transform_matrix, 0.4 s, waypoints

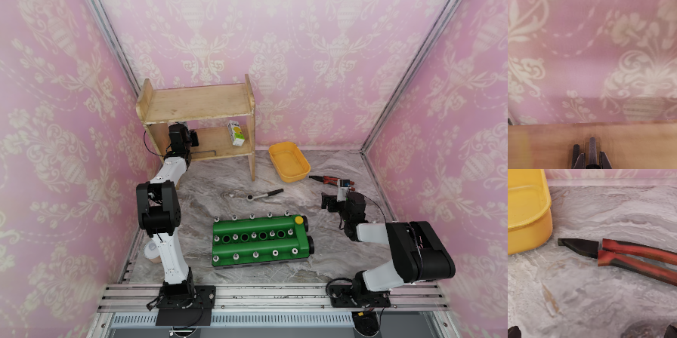R 380 -289 89, 90 3 -44, 2 -100 -2, 95. L 616 366 250, 95 13 -28, 14 -99 1, 10. Camera -122 66 885, 63 0 -77, 0 -100 0
right matrix: 0.440 0.024 0.897 0.380 -0.008 -1.000 0.030 -0.289 0.898 -0.020 -0.440 0.089; gripper: 0.095
left matrix: 0.274 0.137 0.952 0.616 0.047 -0.991 0.129 0.366 0.961 0.009 -0.278 0.250; gripper: 0.010

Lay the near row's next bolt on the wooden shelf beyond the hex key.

right matrix: 0.440 0.024 0.898 0.380 -0.008 -1.000 0.030 -0.289 0.898 -0.020 -0.440 0.089
left matrix: 0.260 0.135 0.956 0.616 0.038 -0.991 0.129 0.367 0.965 0.003 -0.263 0.254; gripper: 0.000
